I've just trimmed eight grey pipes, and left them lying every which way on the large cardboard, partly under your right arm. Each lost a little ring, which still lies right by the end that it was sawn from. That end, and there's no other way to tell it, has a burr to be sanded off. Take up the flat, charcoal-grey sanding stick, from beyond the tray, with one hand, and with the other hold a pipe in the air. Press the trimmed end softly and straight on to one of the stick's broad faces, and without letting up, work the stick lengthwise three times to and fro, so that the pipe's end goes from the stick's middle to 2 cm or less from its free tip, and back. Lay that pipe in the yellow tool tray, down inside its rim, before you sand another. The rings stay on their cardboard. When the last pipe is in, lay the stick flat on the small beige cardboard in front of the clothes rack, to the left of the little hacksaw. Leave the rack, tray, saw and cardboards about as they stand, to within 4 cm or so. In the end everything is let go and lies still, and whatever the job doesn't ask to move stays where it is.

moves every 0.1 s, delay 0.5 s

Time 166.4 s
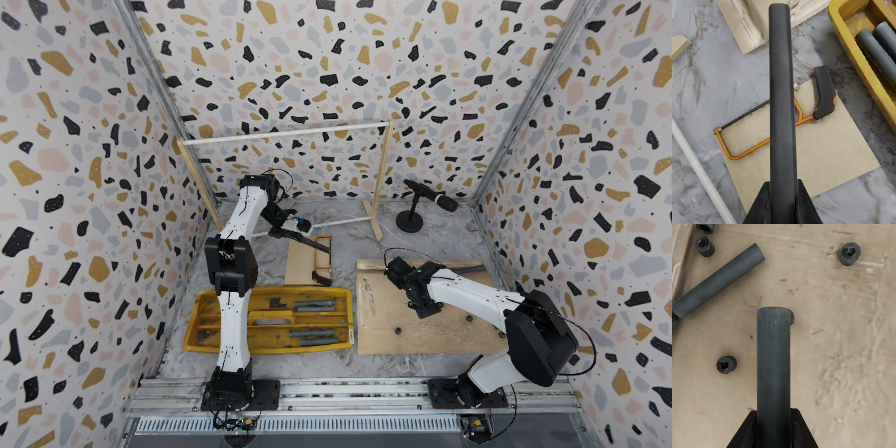C550 R573704340538589525536511407019 L472688387554584493461517409014

R453481520519491506490
R451479519519490507490
R451479516518490508490
R449478513518490508490
R447477511519490509490
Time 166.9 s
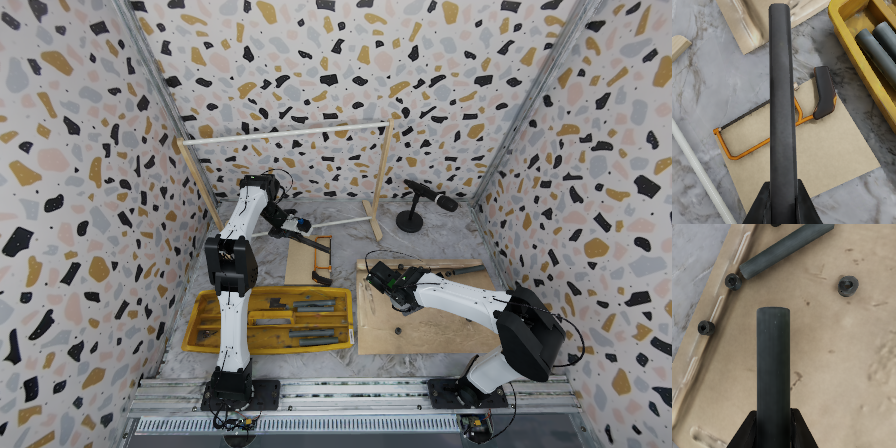C550 R559703346532584545549525417019 L472688387554584493461517409014

R446477508518490509490
R445477505518491510490 L503500499
R445476502518491511490 L507500498500502500490
R444475500518491512490 L509500498
R444475497517492513490 L517500495500505500490
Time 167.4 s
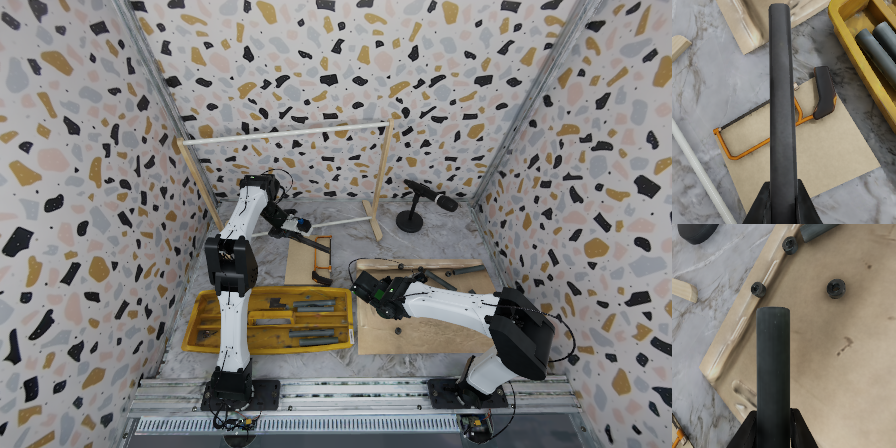C550 R545701348522576561559539429019 L472688387554584493461517409014

R444474496517492513490 L525500492500507500490
R443474494517492514490 L530500489500508500490
R444473493516493514490 L535500486500510500490
R446473493515493514490 L536500484500510500490
R450473495514494514490 L535500484500510500490
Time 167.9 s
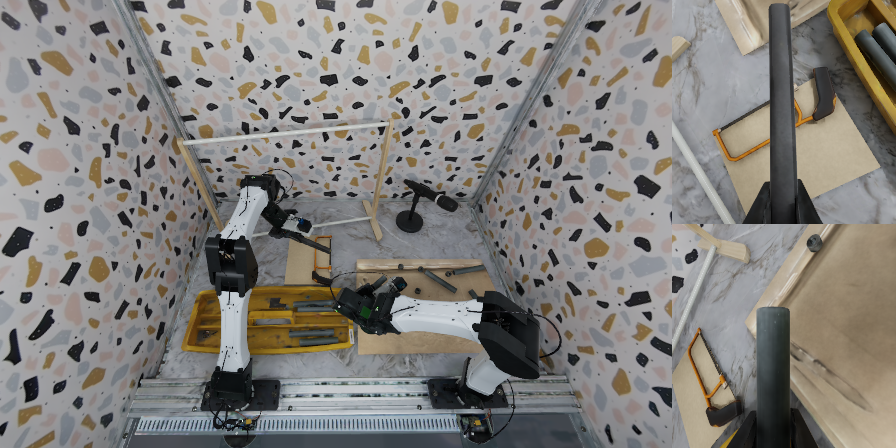C550 R528699346507567574565553446019 L472688386554584492461517410014

R462475498512496512490 L526500488500507500490
R470476501510497511490 L520500490500506500490
R475477504509498511490 L516500492500505500490
R477478504508498510490 L515500492500505500490
R479481503508498509490 L514500493500504500490
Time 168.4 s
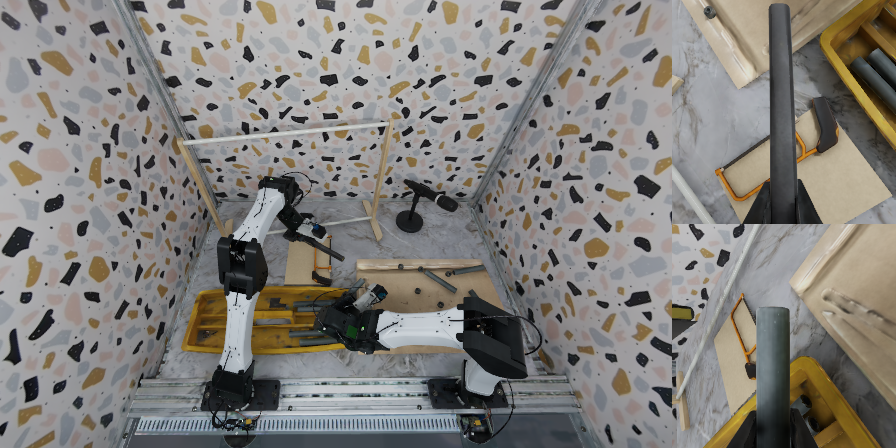C550 R511698341492556582566565462019 L485688382553584485450517415014

R481484502507498508490 L514500493500504500490
R483485501506498508490 L512500494500503500490
R488487502505498507490 L510500495500503500490
R493489503504499506490 L509500495
R497491505503499505490 L509500495500503500490
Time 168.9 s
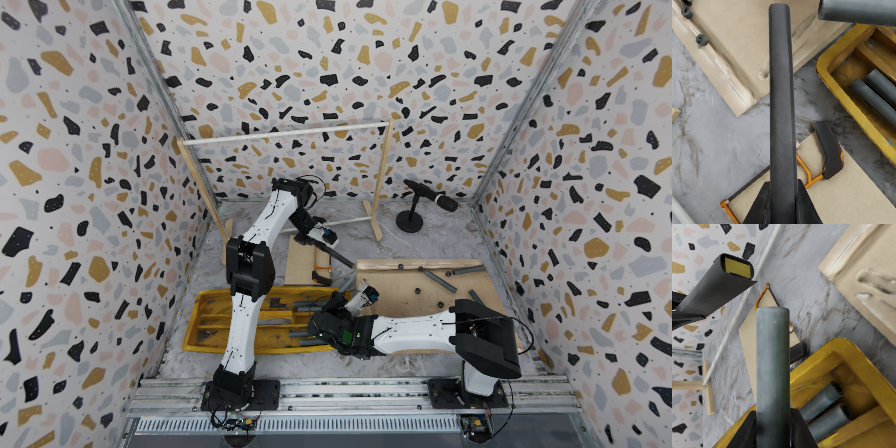C550 R504695341486549586563571470019 L493688378551584481443517419014

R497490505503499505490 L508500496
R495488504502499506490 L506500497
R493486504502500506490 L503500499
R492484503502499507490 L502500500
R491485502502499507490 L502500500
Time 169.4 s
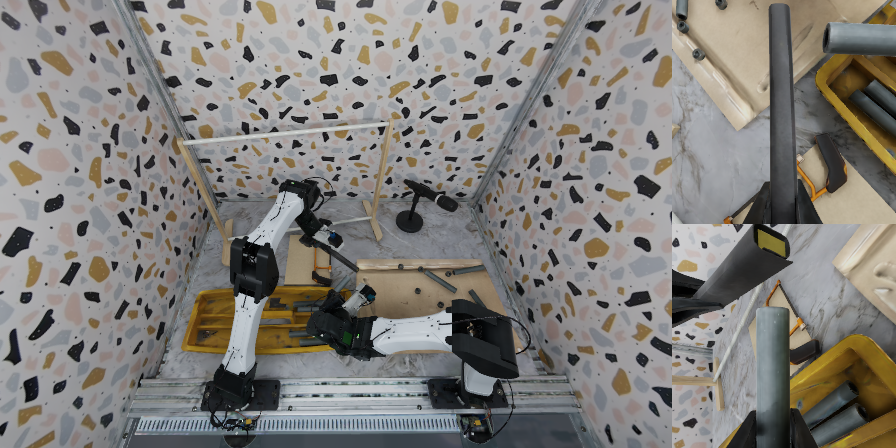C550 R502695342482545587562574474019 L497688375550584479440517422014

R491485502502499507490
R493486501501500506490
R494488501501500505490
R495489501501500504490
R495489501501500504490
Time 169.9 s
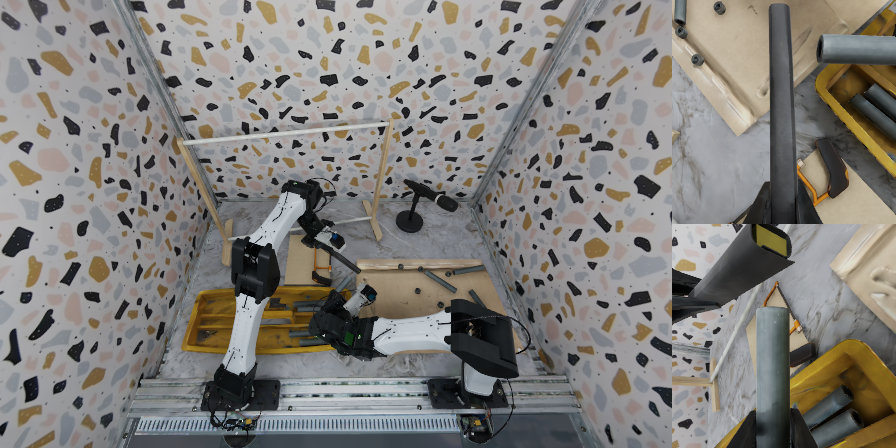C550 R503696343483545588563573475019 L498688375550584479439517422014

R496491501501500503490
R498495500
hold
hold
hold
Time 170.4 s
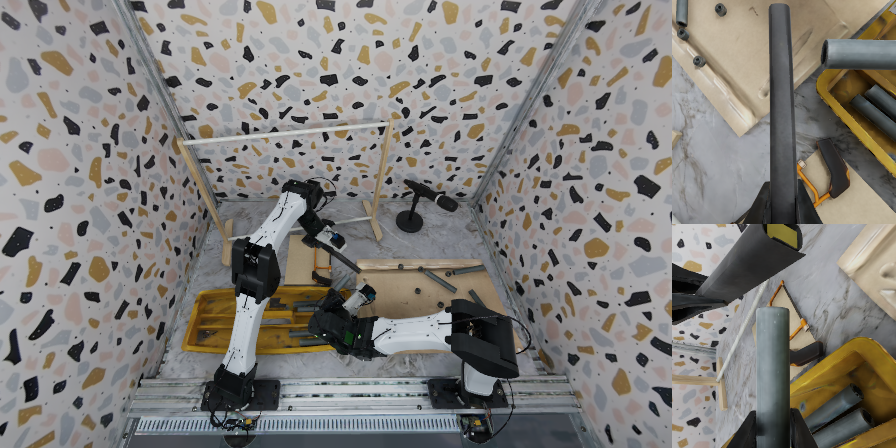C550 R501694343481543588561575476019 L499687375550584479439517423014

hold
R502501502 L507502495500502500490
R504501504 L514502491500504500490
R508500508 L522502484500507500490
R511500511501500498490 L527502480500509500490
R513501512 L524502481500508500490
R514504511500498497490 L519502484500507500490
R512505509499497497490 L510502492500503500490
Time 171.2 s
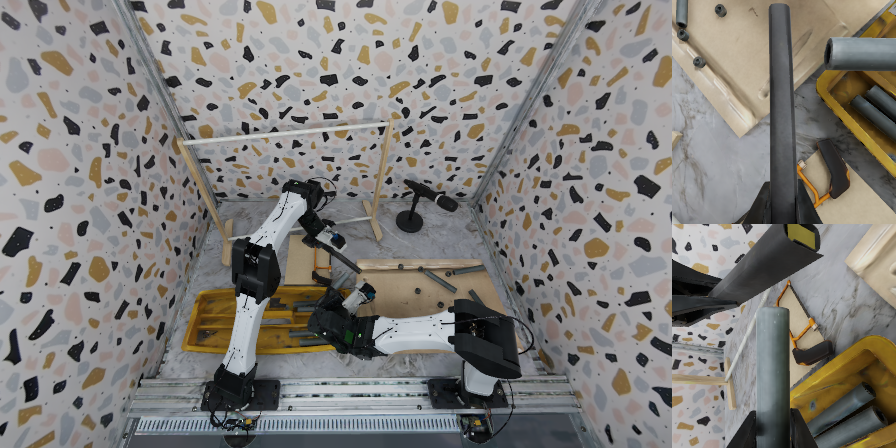C550 R500692343480542588559577477019 L499687374550584478438517423014

R510505507499497498490 L503502497
R509504506 L493502503499498500490
R508504505 L486502507498496501490
R507504504 L475502513497493501490
R507505503 L465502520497490501490
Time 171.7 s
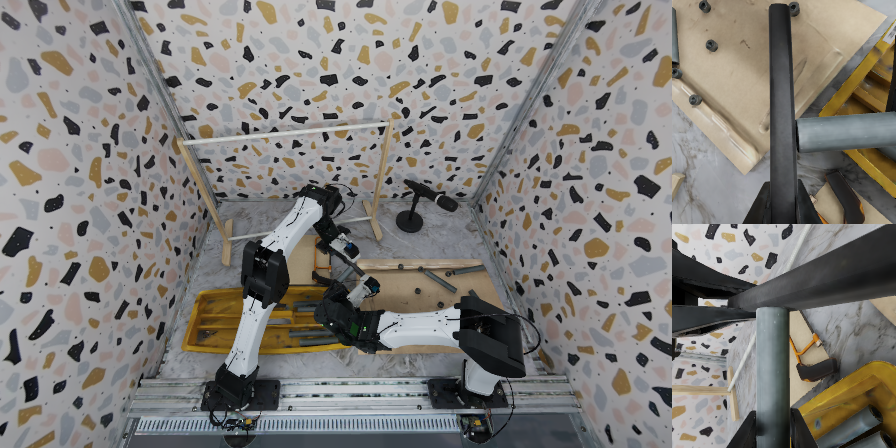C550 R504690348481541589559578477019 L510687367547584473430518431014

R509505503500501497490 L456502525497488502490
R509505503500502497490 L454503525498487502490
R509505502500502497490 L463504517498490502490
R507503502 L472505510498493502490
R505502501 L483505503498497503490
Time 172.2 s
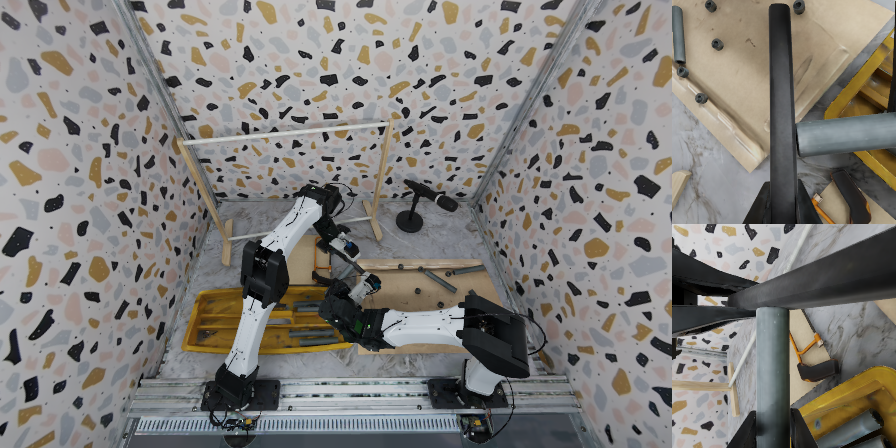C550 R504690349478541588559578478019 L510687369549584475431520430014

R503500501 L489505499498499503490
R502500501 L498505493498502503490
R502500500 L505505489498504503490
R502500500 L516505481498508503490
L526505474498511503490
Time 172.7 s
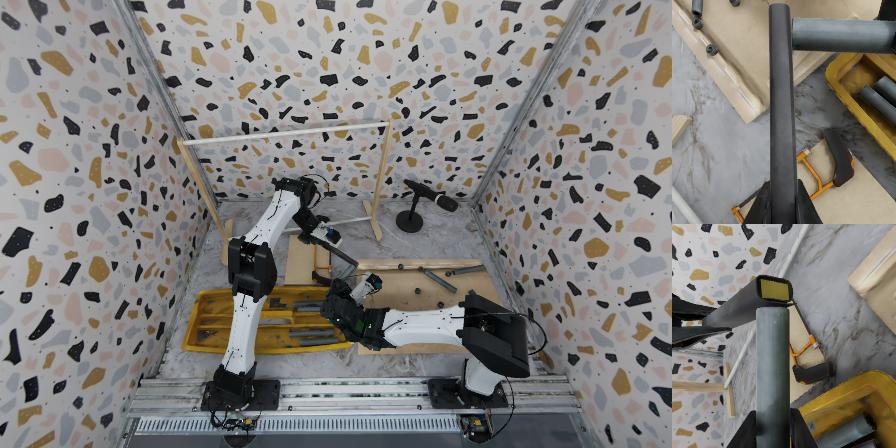C550 R505691349478542588560577478019 L495686378554583483444520420014

L523505475498510503490
R499498501 L524505471498511503490
R499498500 L522505470497511504490
R498499500 L514505475497508504490
R498499500 L510505477497508504490
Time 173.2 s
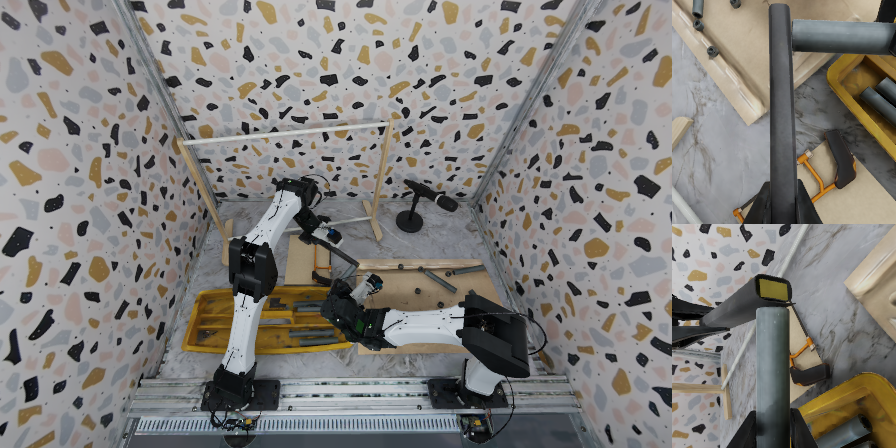C550 R506691349480542588561576478019 L498686378553583482442520421014

R498499500 L506505480497506504490
R498499500 L500505485497504505490
R498499500 L496505488497503505490
R498499500 L488505495497500505490
L480505502497497504490
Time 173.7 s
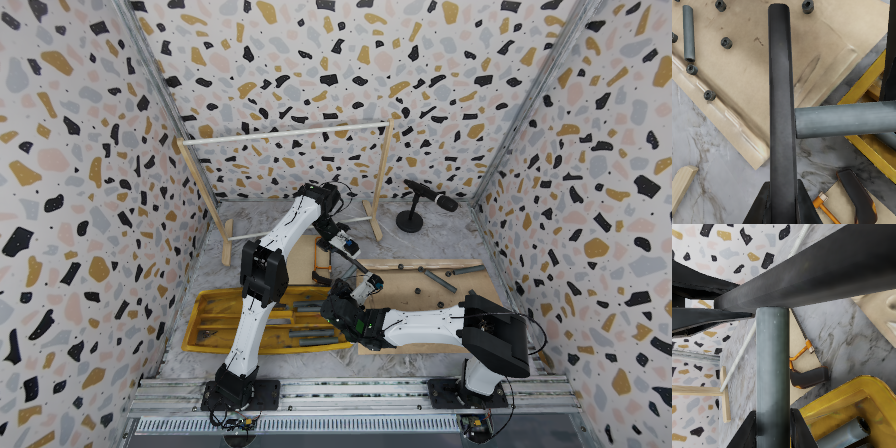C550 R507691350481542589561576477019 L511686370551582476432522430014

L469505511497493504490
L459505518497490504490
L461505517497491504490
L458505517497491505490
L459504515497491504490
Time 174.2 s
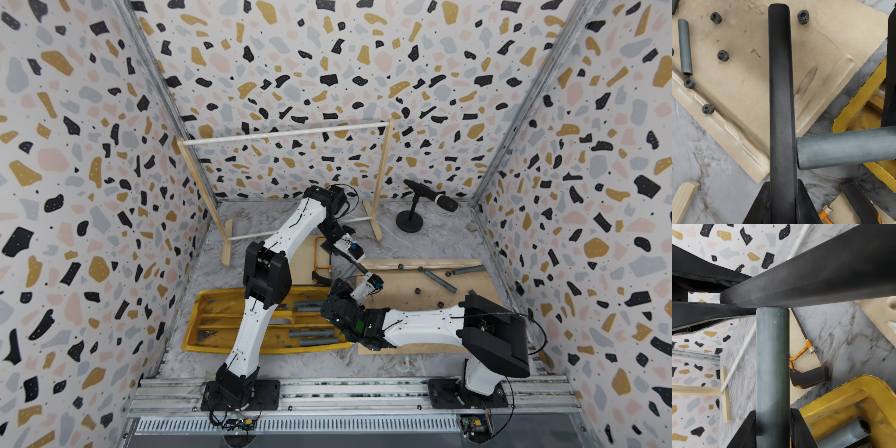C550 R507691350481542589561576478019 L514686367550583474430522432014

L468504510498494504490
L469505509498494504490
L473505506498495504490
L480505502498497504490
L484505500498499504490
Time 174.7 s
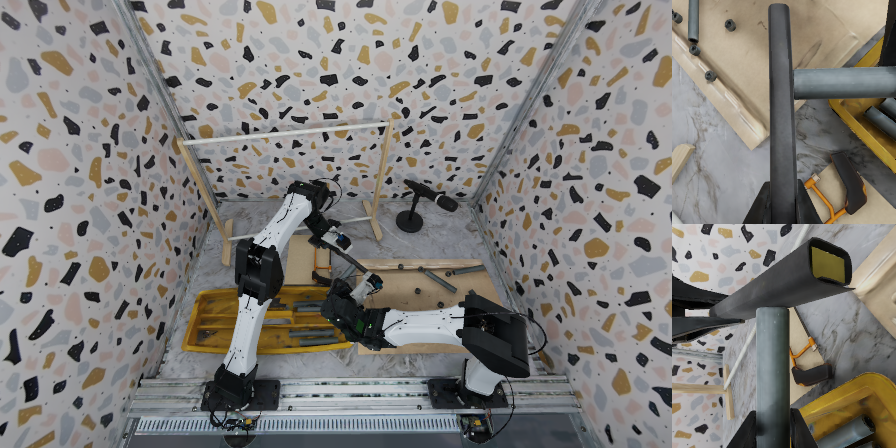C550 R506691350479542588560577478019 L504686374553582479438521425014

L495505494498502504490
L503505489498504504490
L515505481499508504490
L525505474499511504490
L522505474498511504490
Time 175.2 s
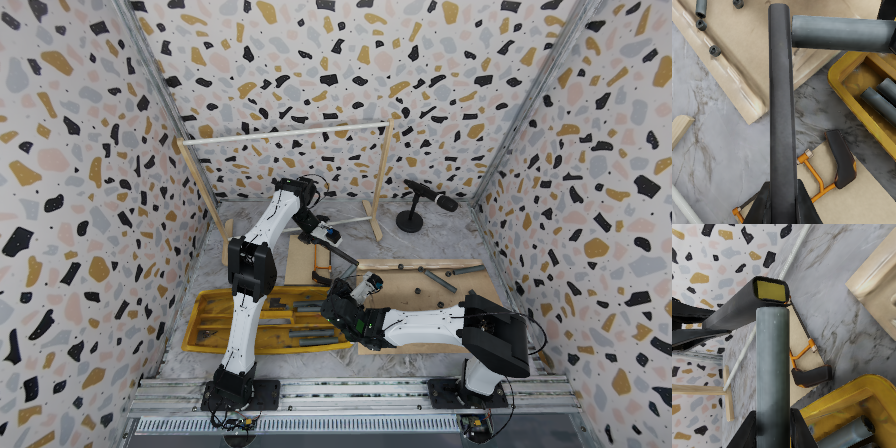C550 R506691350480542589560577478019 L496686379555582483444520419014

R498499500 L523505471498511504490
L521505471498511504490
L513505476498508504490
L510505478497507505490
L506505480497506505490
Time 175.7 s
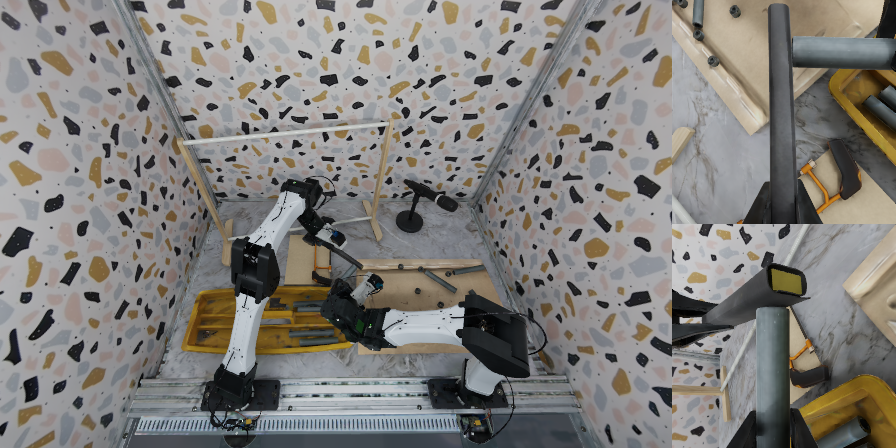C550 R507691350480542589561576477019 L502686376554582481440521423014

L500504486497504505490
L496504489497503504490
L487504497497500504490
L480505504497497504490
L470506512497494504490
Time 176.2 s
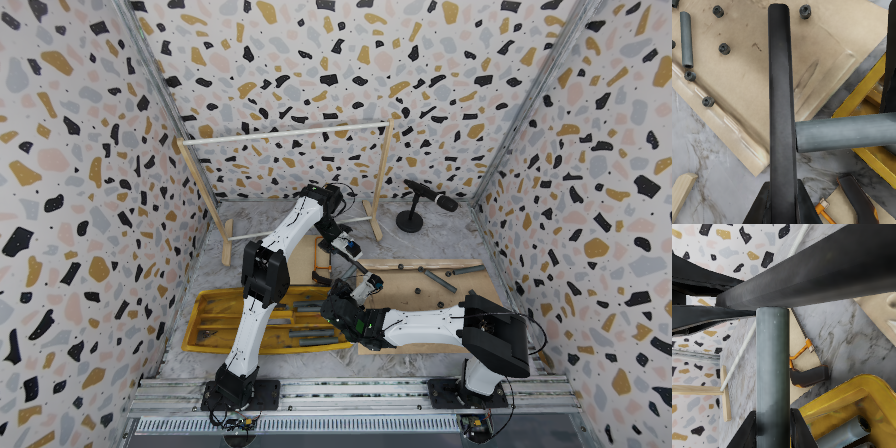C550 R506691349480542588561576477019 L512687368551582475431521431014

L459506519497490504490
L461506518497491504490
L459506518497491505490
L460506516497491505490
R502501500 L468506510498493504490
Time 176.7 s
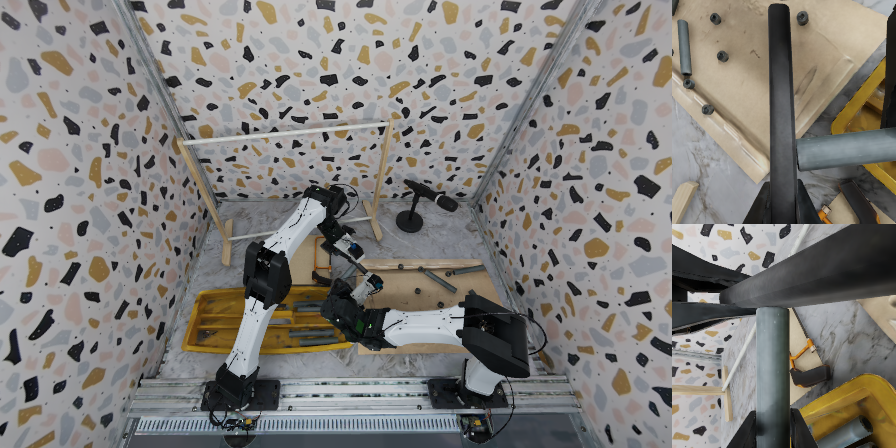C550 R506691350480542589560577478019 L513686367551582474430521432014

L470507509498494504490
L474508506498495504490
L480506502498497504490
L484506500498499504490
L494506494498502504490
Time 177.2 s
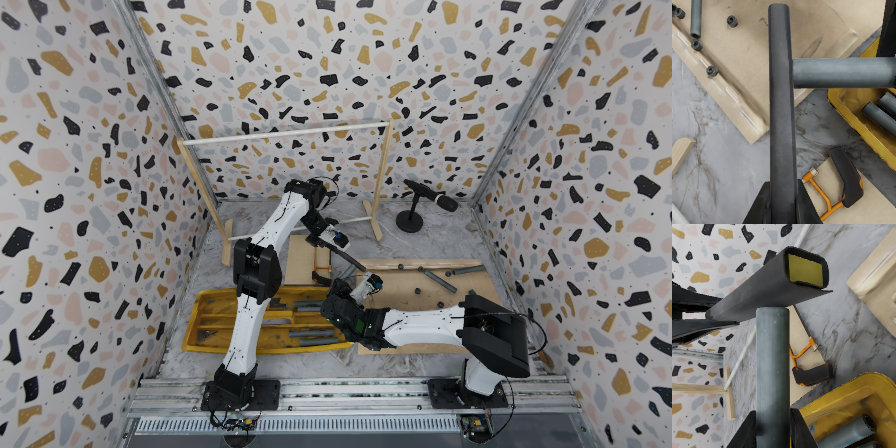C550 R506691350479542589560577478019 L501686376554582480440521423014

L503506489499504504490
L515506481499508504490
L525506474499511504490
L522505475498510504490
L522505472498511504490
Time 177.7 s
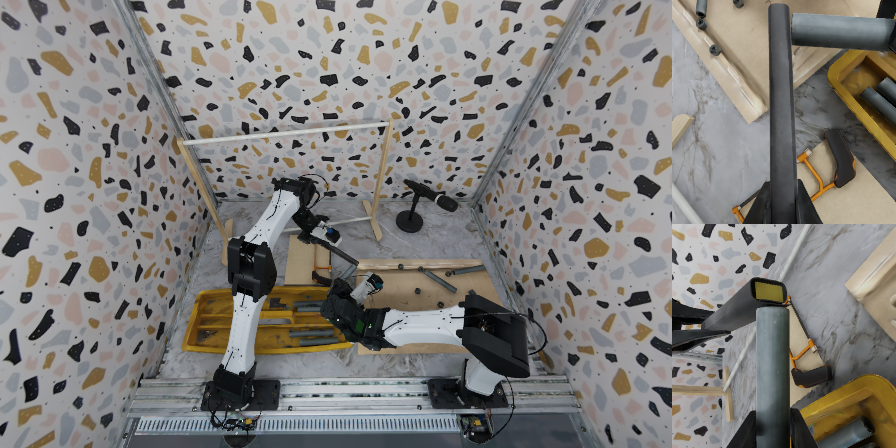C550 R506691350480542589560577478019 L496686379555582483444520419014

L518505473498510504490
L513505477498508504490
L510505478497507504490
L508505479497507504490
L501505484497505504490
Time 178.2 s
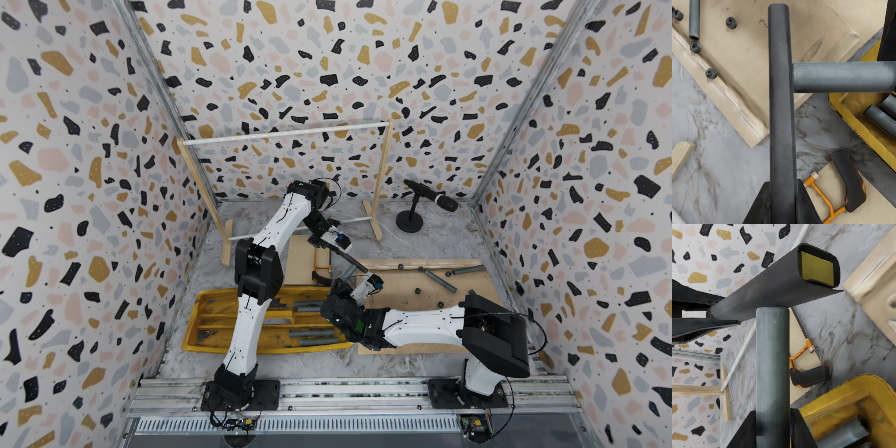C550 R506691350480542589561576477019 L505686374553582479437521425014

L497505488497503504490
R495500496 L494505492497501504490
R492502492 L492505493497501504490
R489503490 L492505493497501504490
R489504489 L493505493498501504490
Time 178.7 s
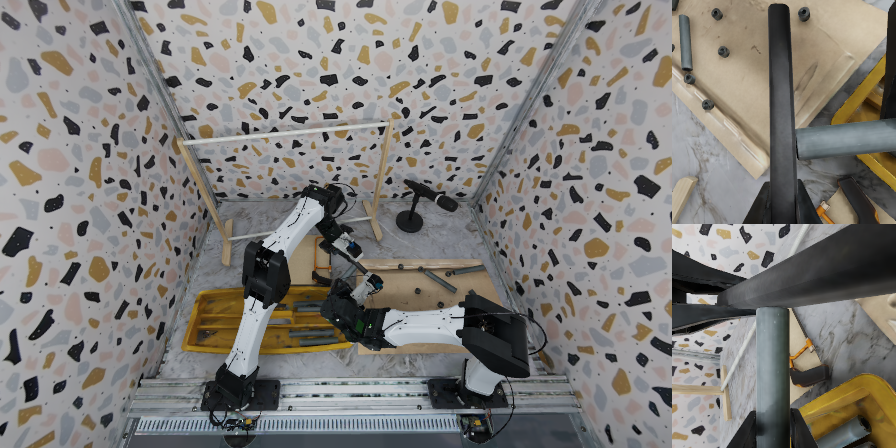C550 R506691350480542588561576477019 L513686368551582474431521431014

R492507491 L494505495498501504490
R494512491 L496503498
R494514491498500497490 L498500500
R493515490498500497490
R493515489498500497490 L500499502
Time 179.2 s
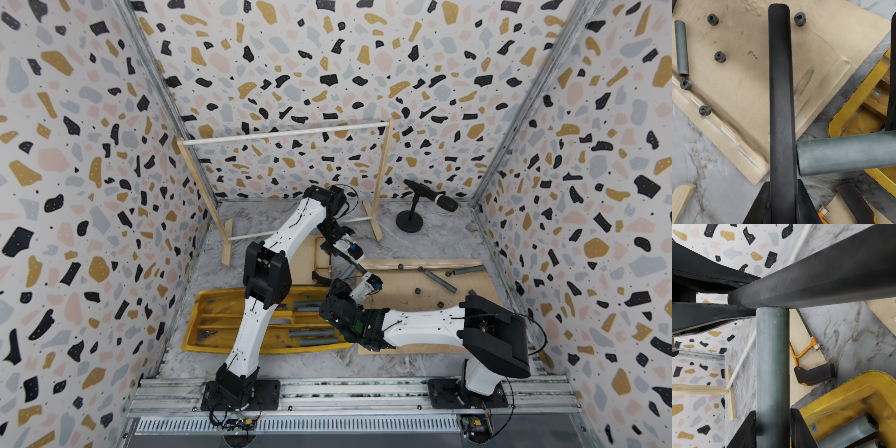C550 R505689349480541589559578478019 L513687366549583473429520432014

R493515489498500496490 L501499502
R494515491498499497490 L502498503
R495514492498499497490 L503498503
R496514493497498497490 L503498503
R496515493497498497490 L502499502
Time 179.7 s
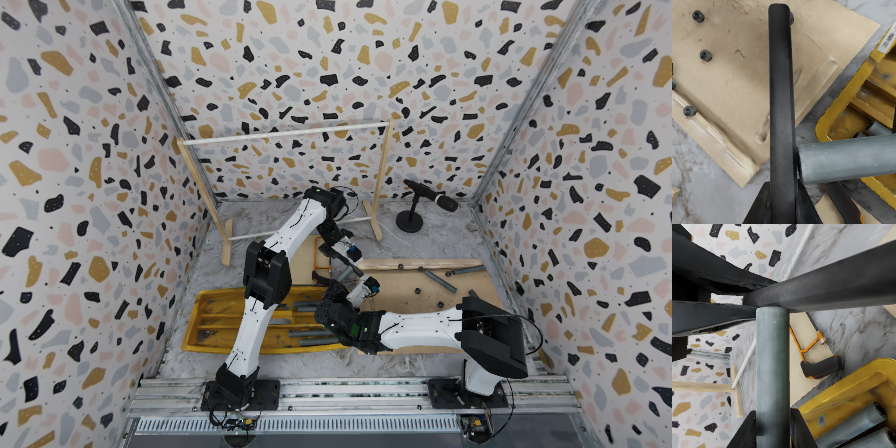C550 R503689347480539590558579478019 L511688365546584470428516432014

R495515493497498497490 L502500501
R495513494497498497490 L502500501
R496508495498498498490 L502500501
R498503498 L502500501
R498500499 L502500501
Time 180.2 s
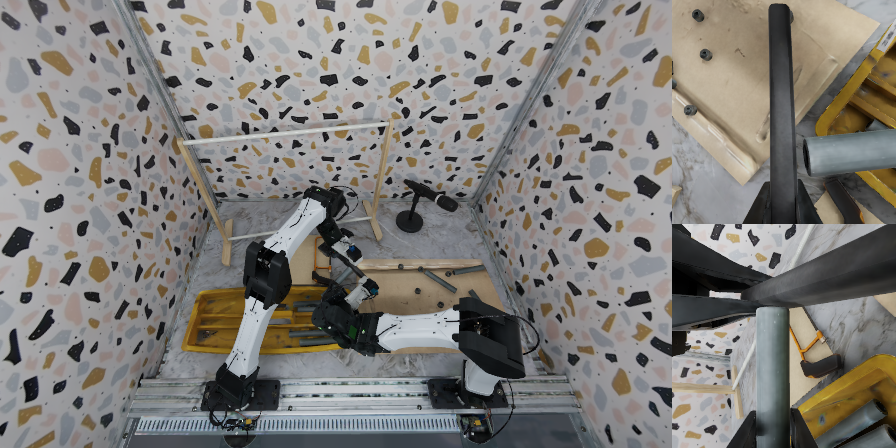C550 R502689346481539590557579478019 L511687365546584471428516432014

R498500499
hold
hold
hold
hold
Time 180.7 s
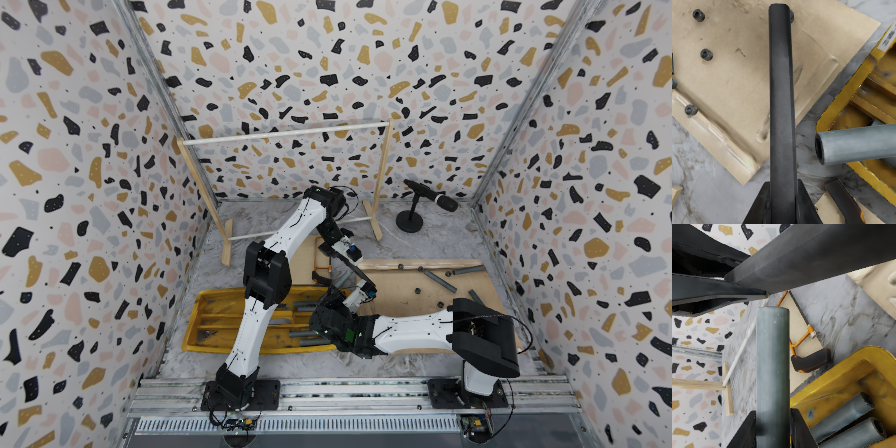C550 R502692345482541589560577477019 L511687365546584471428516432014

hold
hold
L496500504500498499490
L492500507500497499490
R500499500500499500490 L480500516500493500490
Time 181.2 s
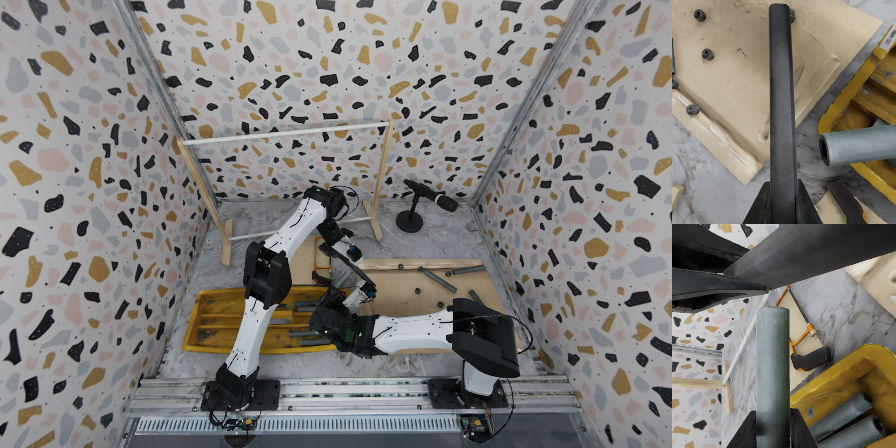C550 R501693345481542589560577477019 L511687365546584472428517433014

R500499500499498500490 L469501523499490500490
R500499500 L468501523499489500490
R500500499498495499490 L464501523499489500490
R500499499498493498490 L465501521499489500490
R500499499497491498490 L462501521499488500490
R501499499498493499490 L470501515499491500490
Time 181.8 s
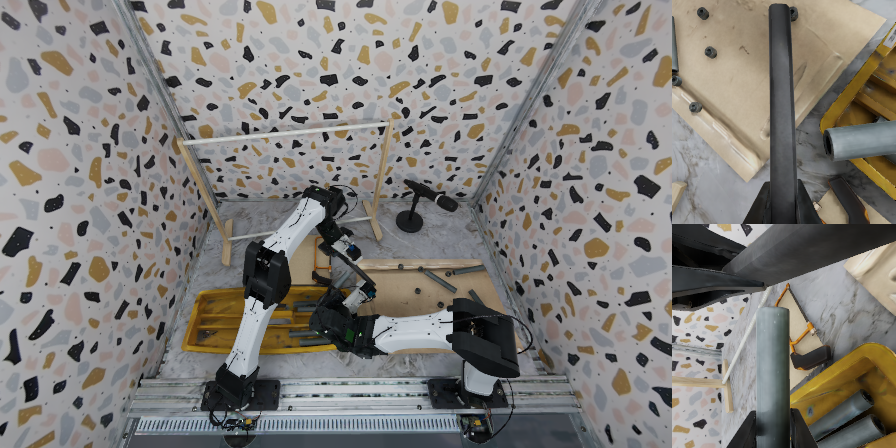C550 R501693345480542589560576477019 L510687367548584473430518431014

R502500500497491498490 L468500515498491500490
R502501500496489497490 L466499514499490500490
R502502499495487497490 L461499517499489500490
R501500500497489498490 L468500513499491500490
R499501498496486497490 L466500512499490500490
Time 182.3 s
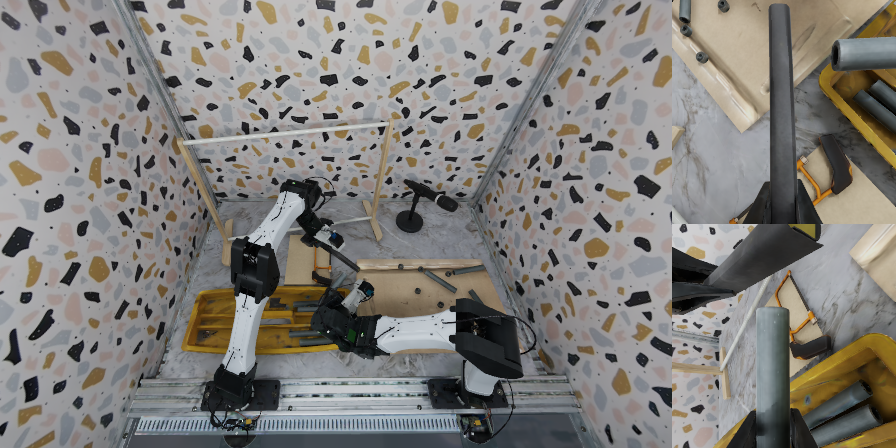C550 R499693343474545586563575479019 L496688377551584481441518421014

R499502497495483496490 L465500511499490500490
R500502497495485496490 L469500509498491500490
R499501496495482495490 L472500507498492500490
R497503494494478494490 L477500505498493500490
R498506493494475491490 L486500501498496500490
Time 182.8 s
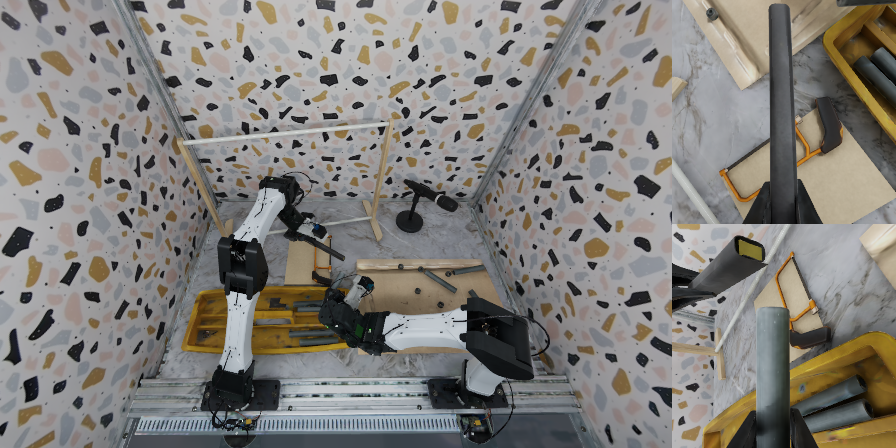C550 R499694343466550579568572484019 L483688383554584488452518414014

R499508492494474490490 L492499500
R499508490494473489490 L495499499
R497507489495472489490 L495500498
R496504489496471489490 L495500498
R494498490497471490490 L495501497
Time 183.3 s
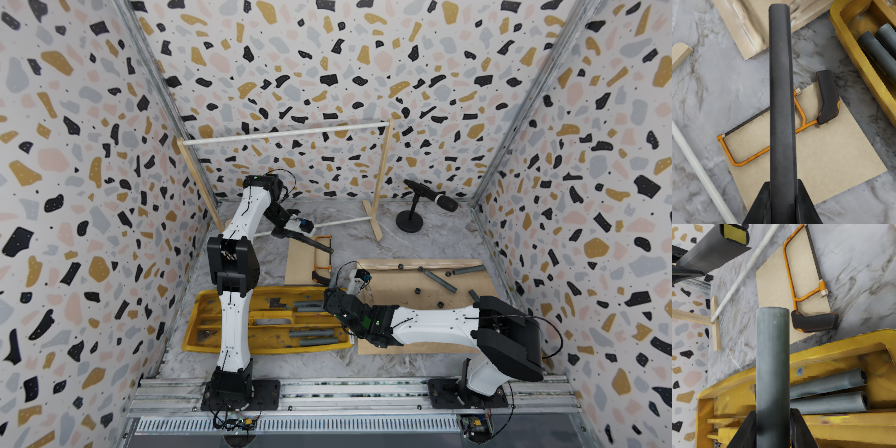C550 R498694342453557567573568494019 L473688387555583493460518410014

R493496491498471491490 L496501497
R494498491498471490490 L497501498
R495503490499471489490 L499501498
R496507490499471488490
R497512490500472487490
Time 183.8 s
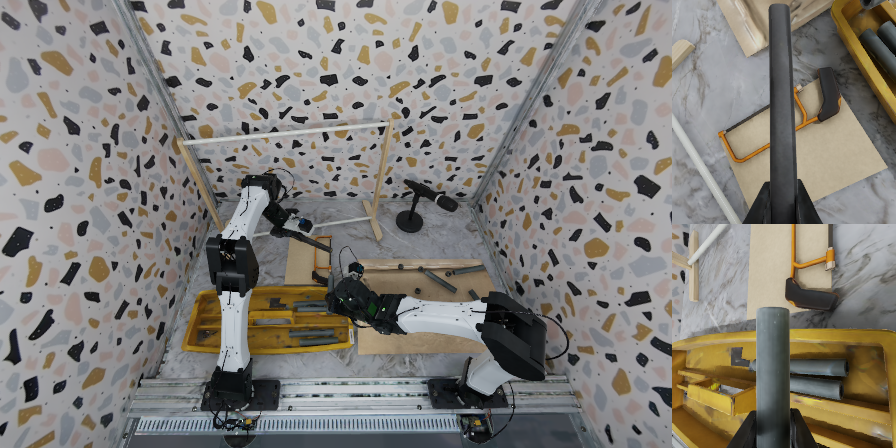C550 R499698341445569547582556512019 L473687387555583493460519410014

R499513490500472487490
R500512491501472488490
R500510492502472488490
R500510492503472489490
R500510492504472489490
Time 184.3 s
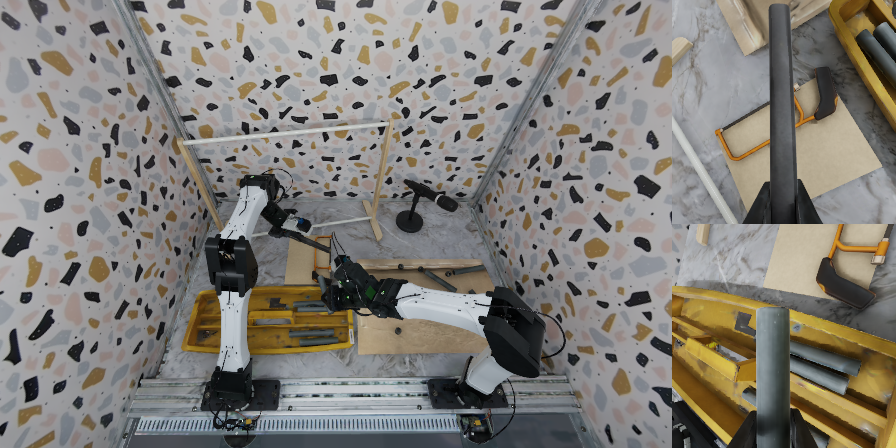C550 R497695339441576527579547539019 L472687387555583493461518410014

R501510492504472489490
R501510492505473489490
R501510493505473490490
R502510492505473491490
R501510491506472492490
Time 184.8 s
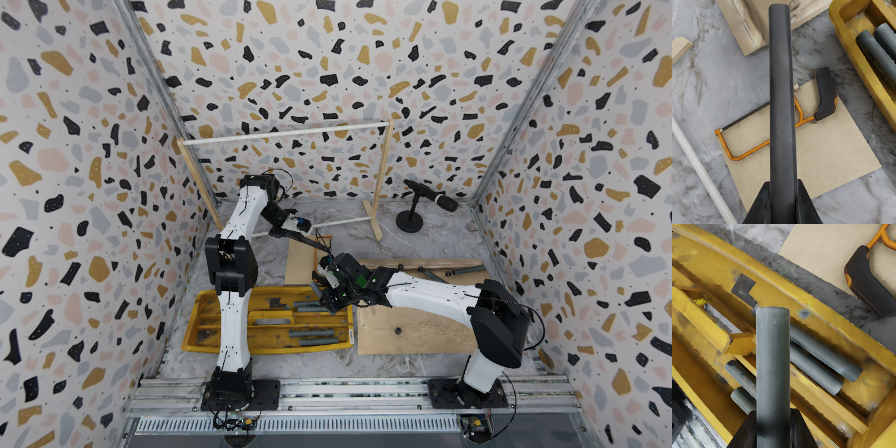C550 R495697338446583513568534564019 L472687387555583493461517409014

R501510491506472492490
R500510491507472493490
R499509492507472494490
R499510491508472495490
R498509490508472495490
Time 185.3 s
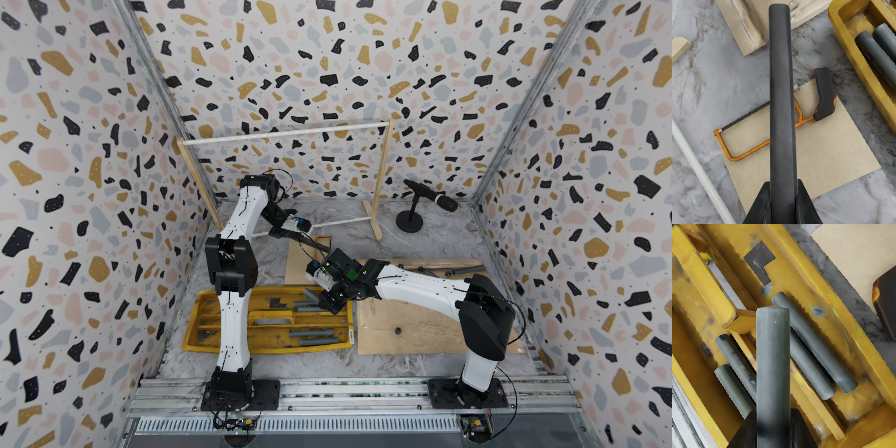C550 R494698337454588505548520585019 L472688387555583492461517409014

R498511490508472496490
R497512491508473497490
R499524493506480498490
R499532495503486498490
R500538495501491498490
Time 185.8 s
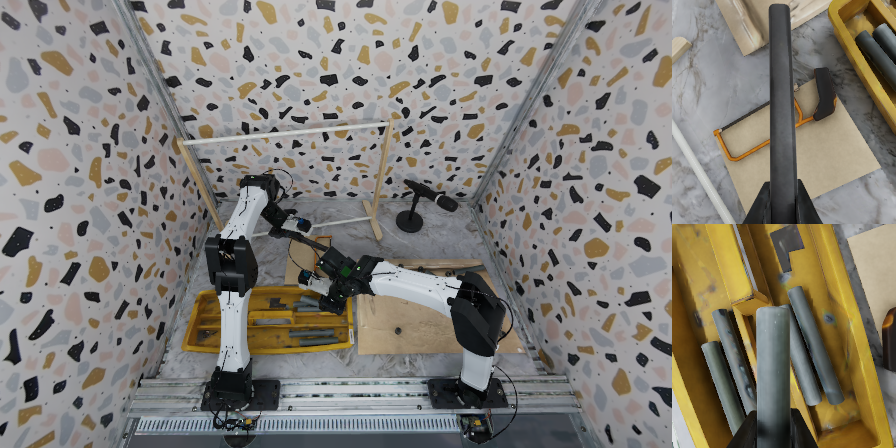C550 R494699337459591502519507598019 L472688387555583492461517409014

R501535496499494498490
R501531496499496499490
R499525497
R499523497
R500523496
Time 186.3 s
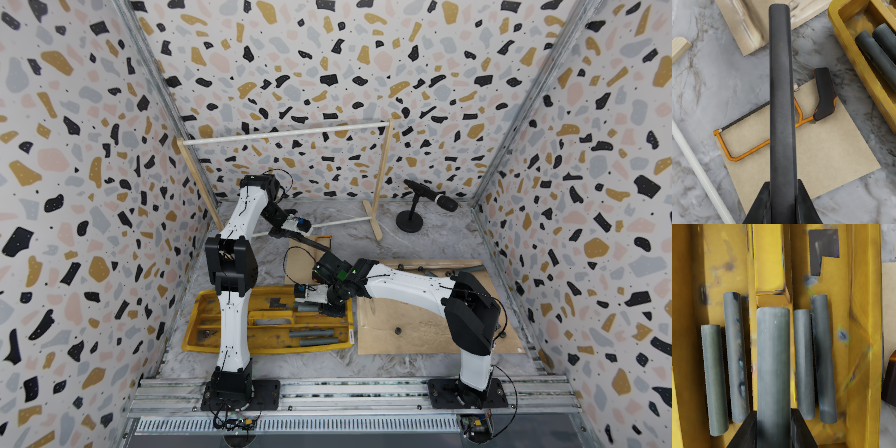C550 R492703335461592501494497600019 L472688387555583492461517409014

R502523495
R502519495497500499490
R502518495497500499490
R502519495497500498490
R503521494497500498490
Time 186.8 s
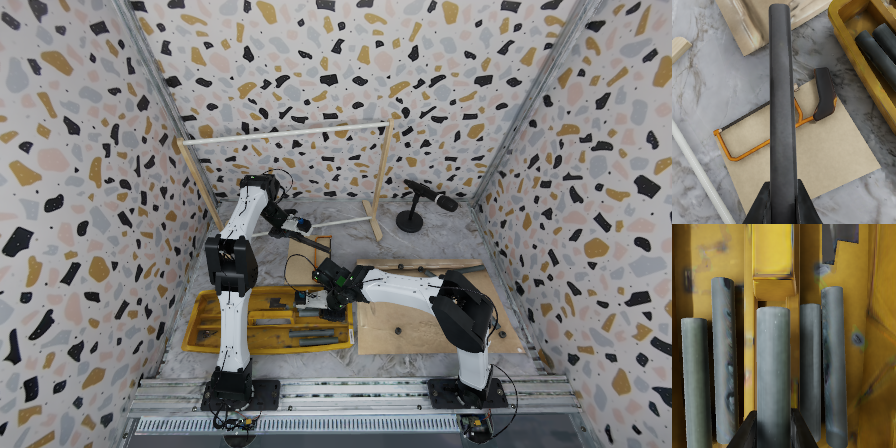C550 R492710335461592501491495599019 L472688387555583492461517409014

R504521494497500498490
R504518494497500498514
R504515495497500498510
R503513495497500498508
R504513494497500498500
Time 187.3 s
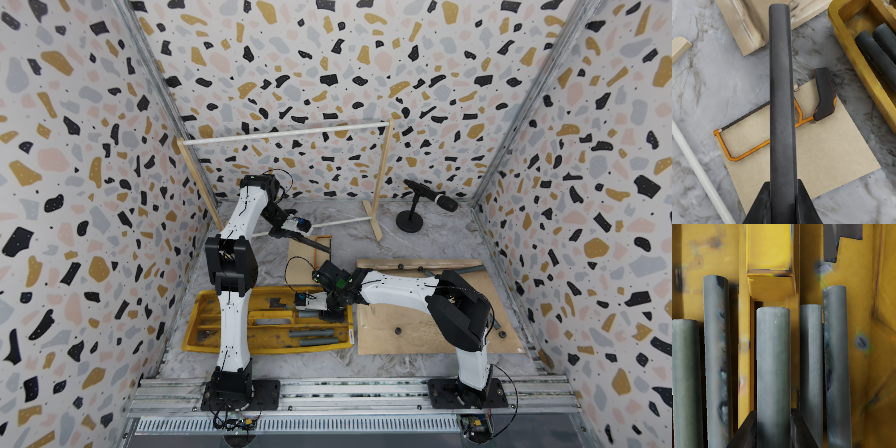C550 R492713336460592501491495599019 L472688387555583492461517409014

R504513494496500497500
R504512494497500497500
R504509495497500498500
R503504496
R502502497
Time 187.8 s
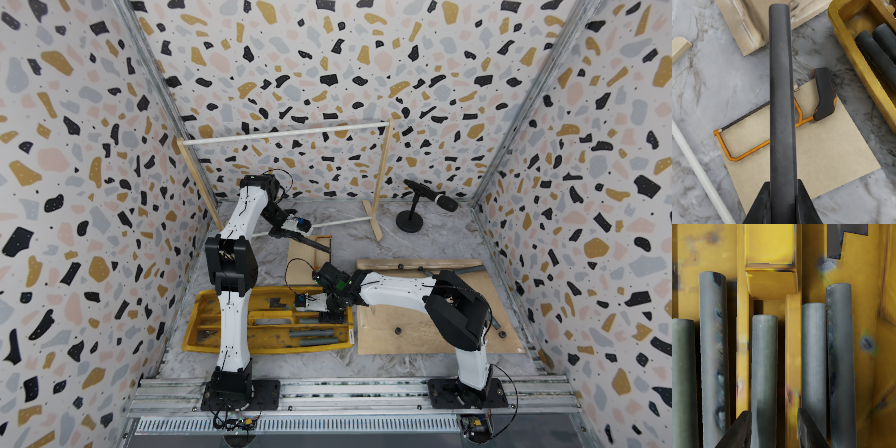C550 R492715335460592501490495599028 L472688387555583492461517409014

R502502496
R502502497
R502502497
R502502497
R502502497
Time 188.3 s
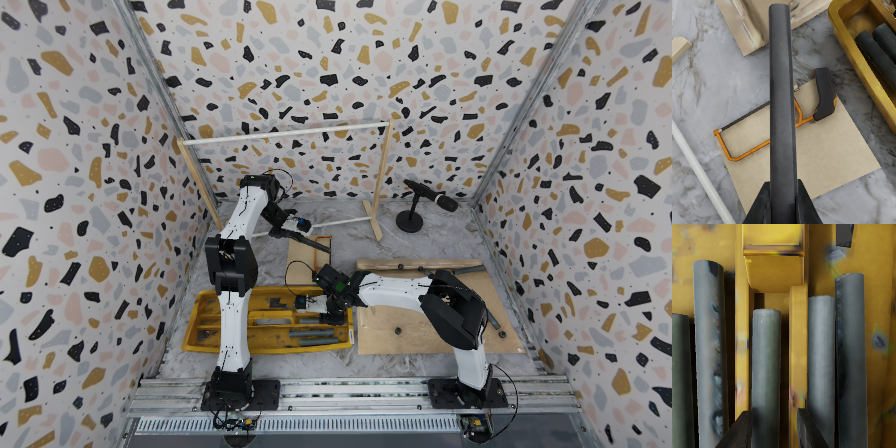C550 R492717335461592500490496599028 L472688387555583492461517409014

R502502497
R502502497
R503502497
R503502497
R503502497
R503502497
R503496497
R503491497
R503474497
R504457498
R515452504500502500500
R524450512503505503500
R529452517505507504500
R537463522505509504500
R540473523504509503500
R542479522504509502500
R528480518505506503500
